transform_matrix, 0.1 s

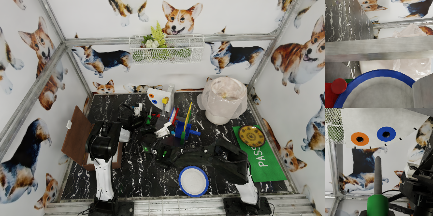R 341 130 230, 99 11 -5, -4 -14 -99, 18. L 454 99 125, 51 -86 -11, -4 -15 99, 15. Camera -128 69 894, 63 -1 -77, -3 -100 -1
right matrix: 0.113 -0.037 0.993 0.341 -0.985 -0.136 0.107 0.130 0.131 -0.990 -0.052 0.230; gripper: 0.018
left matrix: 0.862 -0.036 0.505 0.454 0.496 -0.145 -0.856 0.099 0.104 0.989 -0.108 0.125; gripper: 0.015

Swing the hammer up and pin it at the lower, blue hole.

right gripper: 0.000
left matrix: 0.860 -0.079 0.504 0.459 0.464 -0.288 -0.837 0.118 0.211 0.954 -0.211 0.134; gripper: 0.000
